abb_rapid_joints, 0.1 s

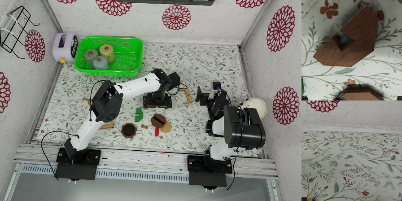R joints -3 91 9 71 -7 -1, 355 -304 118, 98 6 -18, 7 -100 1, 93. L joints -52 137 117 -76 2 -58, 263 -49 45, -7 4 -100, 9 -99 -5, 93. Camera -164 -44 912, 48 3 -88, 6 -100 0
T_ROB_R: MoveAbsJ [-3.2,91.4,9.1,71.0,-6.9,-1.2], vmax, fine, tool0;
T_ROB_R: g_MoveTo 93.4;
T_ROB_L: MoveAbsJ [-52.3,136.7,116.8,-75.5,2.5,-57.9], vmax, fine, tool0;
T_ROB_L: g_MoveTo 92.8;

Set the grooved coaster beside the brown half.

T_ROB_L: MoveAbsJ [-53.8,133.4,115.6,-75.9,2.6,-75.0], vmax, fine, tool0;
T_ROB_L: g_MoveTo 92.9;
